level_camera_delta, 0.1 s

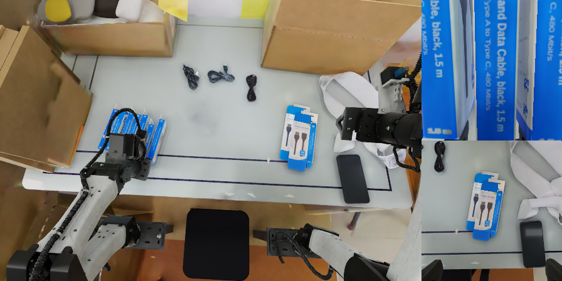R 346 502 215, 3 89 46, 100 0 -7, 94. L -233 781 189, 1 94 34, 97 7 -23, 47. Camera 817, 0 94 33, 100 0 0

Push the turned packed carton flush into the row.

R500500500 L496495481487500503501
